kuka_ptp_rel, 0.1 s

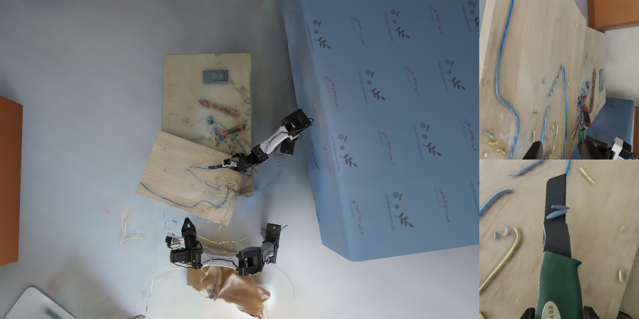R joints 45 91 42 0 20 21, 305 -75 63, 66 20 -72, 29 -96 0, 37. L joints 11 111 86 -36 57 -21, 460 262 169, 41 -77 -49, 5 -52 85, 32. Camera 227 90 1496, 2 -14 -99, -98 -19 0

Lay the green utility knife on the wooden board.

R: PTP_REL {A1 -0.19, A2 2.17, A3 2.93, A4 -0.54, A5 -0.46, A6 -0.38}
R: GRIP(0.0)
L: PTP_REL {A1 -0.20, A2 1.23, A3 -0.93, A4 4.48, A5 1.41, A6 -3.05}
L: GRIP(31.0)
